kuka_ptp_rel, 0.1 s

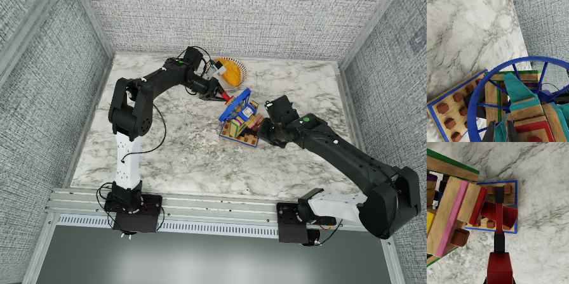R joints 33 69 50 -43 3 54, 246 -148 134, 41 22 -88, -28 -89 -35, 8. L joints -21 122 96 -39 59 -9, 388 -4 150, -12 -88 -47, -38 -39 84, 10. Camera -173 11 865, 46 3 -89, 6 -100 0

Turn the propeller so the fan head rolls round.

R: GRIP(0.0)
L: PTP_REL {A1 -0.05, A2 -0.03, A3 -0.05, A4 0.07, A5 -0.05, A6 -0.13}
L: GRIP(10.3)
